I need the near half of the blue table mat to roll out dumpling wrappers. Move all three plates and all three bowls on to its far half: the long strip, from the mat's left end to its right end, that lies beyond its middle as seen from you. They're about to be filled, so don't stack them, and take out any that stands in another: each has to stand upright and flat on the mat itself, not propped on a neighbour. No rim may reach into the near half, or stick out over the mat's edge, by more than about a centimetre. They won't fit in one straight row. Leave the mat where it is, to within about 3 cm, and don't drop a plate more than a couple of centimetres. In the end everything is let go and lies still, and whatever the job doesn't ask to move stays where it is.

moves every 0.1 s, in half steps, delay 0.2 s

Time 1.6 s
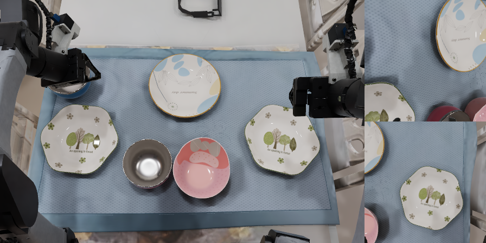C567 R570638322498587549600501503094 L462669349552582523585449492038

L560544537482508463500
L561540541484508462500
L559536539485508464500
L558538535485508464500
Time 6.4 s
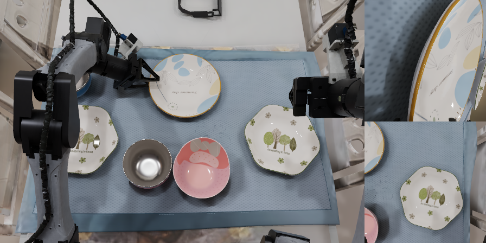C567 R570638322498587549600501503094 L493703365582557499557418498038

L502510498
L500508500
L500508500
L500508500
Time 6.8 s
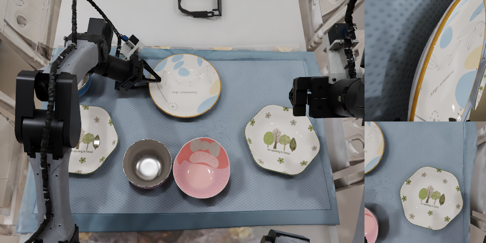C567 R570638322498587549600501503094 L494704365582557499557418499038

L500508500
L500508498
L499508496
L499506496
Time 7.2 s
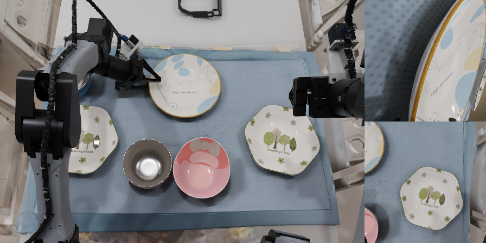C567 R570638322498587549600501503094 L494704365582557499557418500038

hold
hold
hold
L496506501500500500481
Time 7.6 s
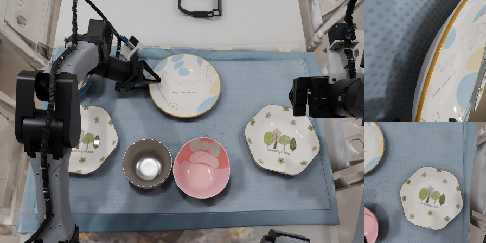C567 R570638322498587549600501503094 L494704365582557499557418500038

L494510499500500500481
L494510499500500500470
L494506501502500500480
L494502503502500502494
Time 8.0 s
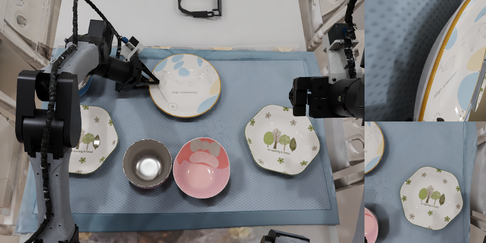C567 R570638322498587549600501503094 L494706365582557499557418500005

L494500501
L494500501
L494500501
hold
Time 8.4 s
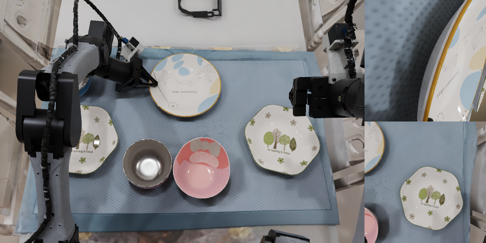C567 R570638322498587549600501503094 L494706365582557499557418500004

hold
L498484498496498501497
L498466500494494501497
L515444503496494501497
L534422508500494500497
L558418503502494500497
L581416496508498498497
L577420497511500494497
L575424496511500492497
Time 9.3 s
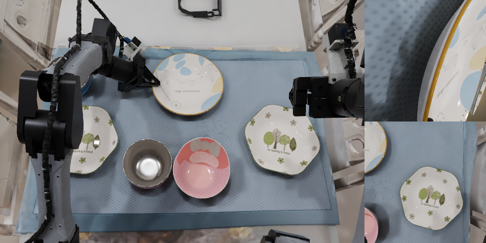C567 R570638322498587549600501503094 L498704364579561498561421505004

L564428502512498489497
L554428508514498487497
L549428509514498487497
L546430507516500487497
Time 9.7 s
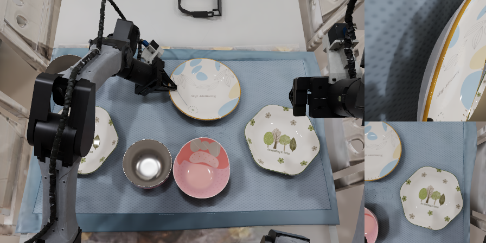C567 R570638322498587549600501503094 L508703361578562496562422506004

L544430506516502487497
L540430504514502487497
L532430506514502487497
L529430504514502487497
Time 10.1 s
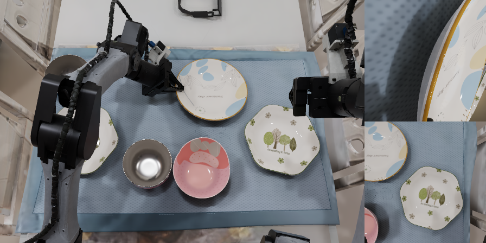C567 R570638322498587549600501503094 L513703360578562496562422506004

L531430504514502487497
L533430502514504487497
L533430502516504487497
L527432503514504487497
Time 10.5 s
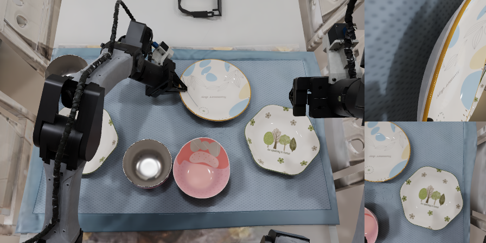C567 R570638322498587549600501503094 L515703360578562496562422507004

L522432506514504487497
L518432507514502487497
L518430507514502487497
L518432507514502487497
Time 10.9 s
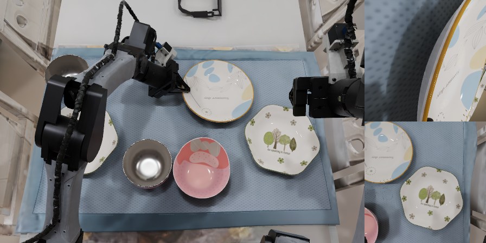C567 R570638322498587549600501503094 L516703359578562496562422506004

L518432507514502487497
L516434509516504487497
L514438511516504487497
L512452510512504487497
L510468508508504490497
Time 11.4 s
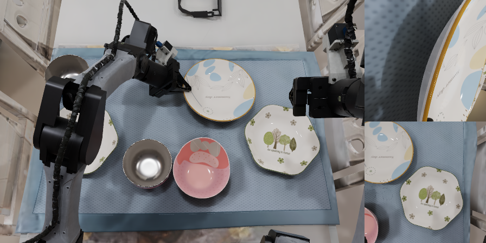C567 R570638322498587549600501503094 L517699359579562498562422505004

L509484504504504491497
L507492503503502493497
L505494505
L503496504
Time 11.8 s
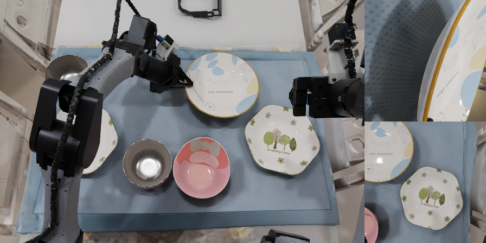C567 R570638322498587549600501503094 L518695360581559499559419502004

hold
hold
hold
hold
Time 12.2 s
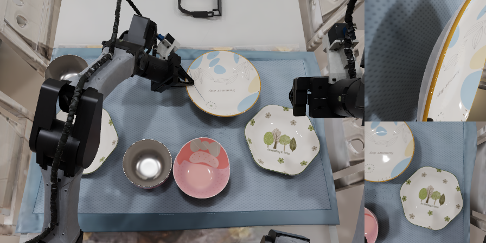C567 R570638322498587549600501503094 L518695360582558499558418500004

L503516506502502500497
L508528511506504499497
L508540509506504499497
L507550505
L504560499
L503564493494502503497
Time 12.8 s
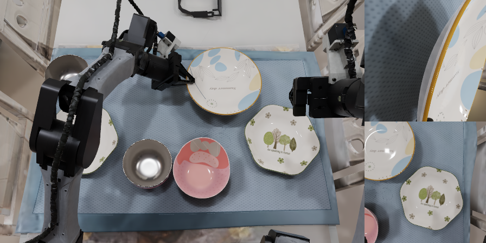C567 R570638322498587549600501503094 L519694362583556502556417495004

L500568488491502504497
L499570484489502506497
L498572482489502506497
L498570482489502506497
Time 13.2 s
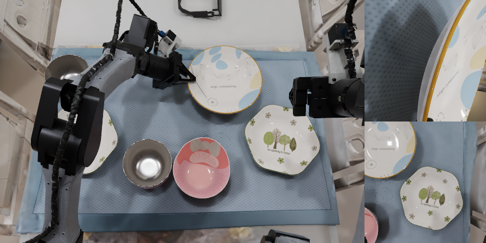C567 R570638322498587549600501503094 L519696363583556502556417495004

L498568482489502506497
L497568482489502506497
L497564482489500506497
L497562482489500506497
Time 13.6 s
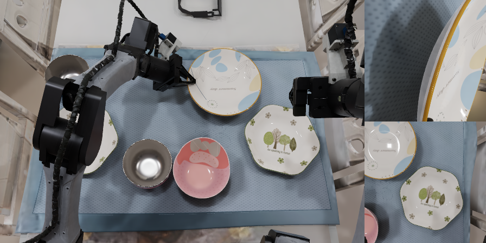C567 R570638322498587549600501503094 L519698363583556502556417495004

L497558484489500506497
L497554486491500506497
L497554486491500506497
L497554486489500506497
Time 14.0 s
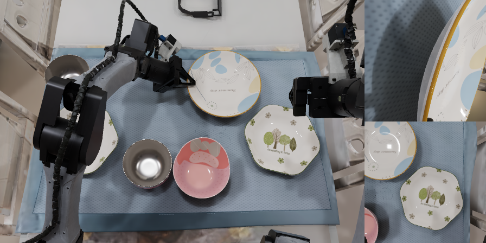C567 R570638322498587549600501503094 L519699362583556502556417495004

L497550486489500506497
L496536491493500504497
L497516494
hold
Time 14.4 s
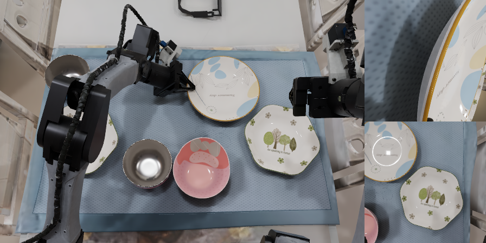C567 R570638322498587549600501503094 L519705360582557498557418499004

L496496503
L496498503
L498498502
L498498502
L498498502
L498498502
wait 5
L498498500500500502523
L498498500500500502523
L498498500500500502516
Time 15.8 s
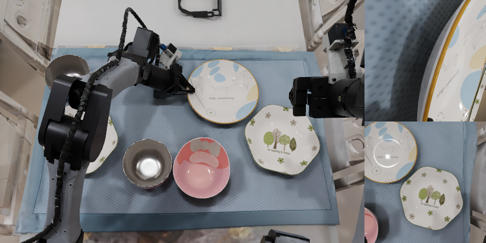C567 R570638322498587549600501503094 L519705360582557498557418499009

L496502501
L496504499
L496502501
L471498487489498508500
L444494476480496512500
L425478480485494517500
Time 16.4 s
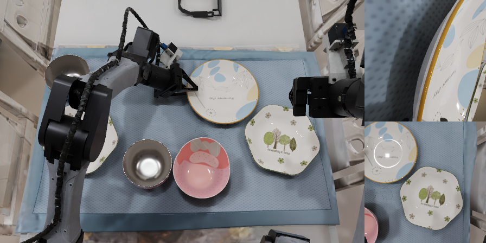C567 R570638322498587549600501503094 L520705360583556498556417498025

L409466493494490520500
L420466499500490518500
L427468482500488520518
L431476463495486525518
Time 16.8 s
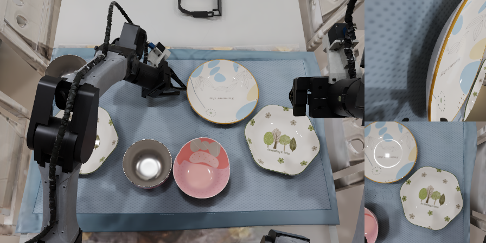C567 R570638322498587549600501503094 L508699359579561499561421503025

L428482447491484526510
L430488434487482529500
L432498426485480529500
L435504417481478530500
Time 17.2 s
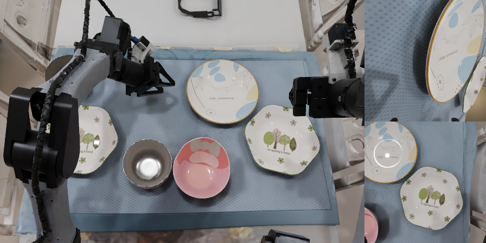C567 R570638322498587549600501503094 L499690353572569506569427506043

L452512440482482522500
L455514439482480522500
L455520429482478524500
L453520407479476527500
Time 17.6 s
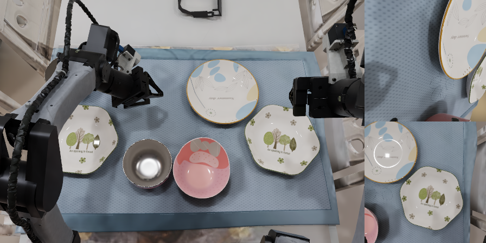C567 R570638322498587549600501503094 L494687345566574509574433511043

L464514430484480522500
L465510434484480522500
L465518425482478524500
L459522404479476527500
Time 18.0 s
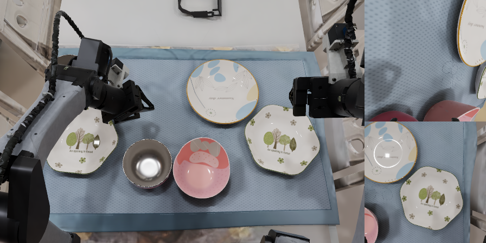C567 R570638322498587549600501503094 L488685335559580512578440519043

L465520423482480522500
L463516426482478524500
L460520422483476526500
L457520405481476528500
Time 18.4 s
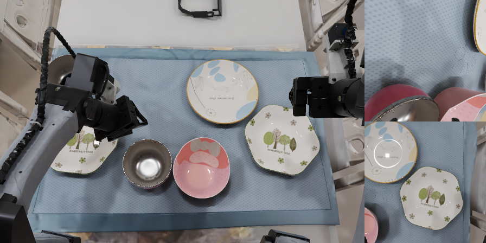C567 R570638322498587549600501503094 L485683324552584515580446526043

L463520428482480522500
L465520436484480522500
L466526441482480522500
L466526433482480522500
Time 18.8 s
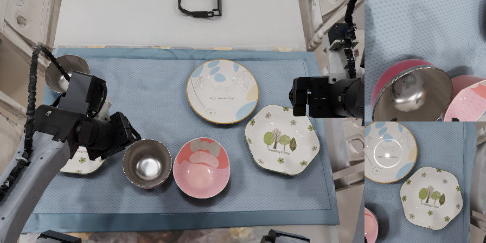C567 R570638322498587549600501503094 L481681314544588517582453532043

L468522441485480519500
L473524458487484515500
L474526462485484515500
L477526466485486515500
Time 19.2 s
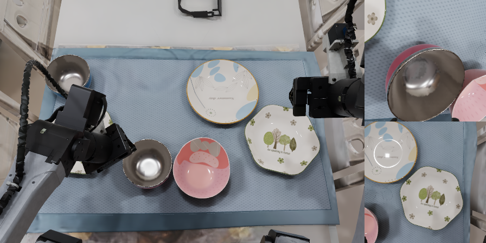C567 R570638322498587549600501503094 L479680307539590519582457537043

L479526463486488513500
L479524465488488513500
L477524468488488513500
L480524469488488513500
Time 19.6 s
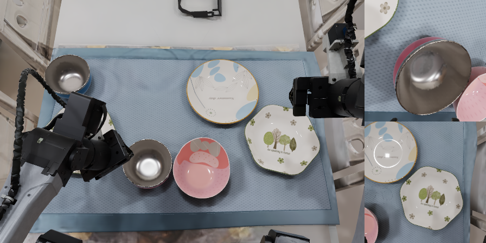C567 R570638322498587549600501503094 L478680303536591519582459540043

L480524469488488513500
L481526475486490513500
L482526481488490513500
L483528485488492511500
